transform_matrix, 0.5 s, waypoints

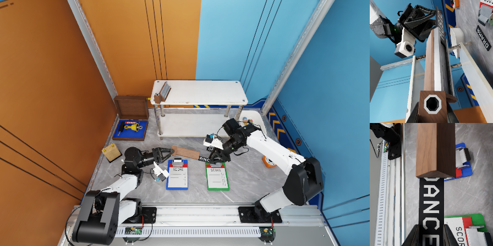R 214 -68 170, -18 67 -72, 93 -12 -35, 29. L 237 129 202, 32 -95 1, 28 9 -95, 27. Camera -143 75 863, 65 -1 -76, -1 -100 1
right matrix: 0.320 0.930 -0.183 0.214 0.735 -0.122 0.667 -0.068 0.598 -0.348 -0.722 0.170; gripper: 0.029
left matrix: -0.902 0.285 0.324 0.237 -0.313 0.088 -0.946 0.129 -0.298 -0.955 0.010 0.202; gripper: 0.027

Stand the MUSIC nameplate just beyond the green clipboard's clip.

right matrix: 0.317 0.931 -0.181 0.218 0.734 -0.121 0.668 -0.054 0.600 -0.344 -0.722 0.172; gripper: 0.027
left matrix: -0.901 0.283 0.329 0.237 -0.317 0.088 -0.944 0.128 -0.296 -0.955 0.010 0.202; gripper: 0.000
